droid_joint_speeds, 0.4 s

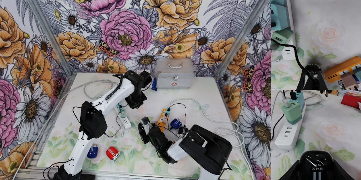R joints 50 107 25 54 15 5, 293 -26 37, 76 48 -44, 56 -83 5, 57. L joints -37 137 137 -86 2 -70, 372 17 125, 3 -5 -100, 55 -83 6, 7. Camera -72 -7 836, 62 4 -78, 6 -100 -1

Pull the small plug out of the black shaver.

[0.01, 0.00, 0.00, 0.00, 0.02, 0.03, 0.52, 0.00, 0.02, 0.04, -0.03, 0.00, -0.01, 1.00]
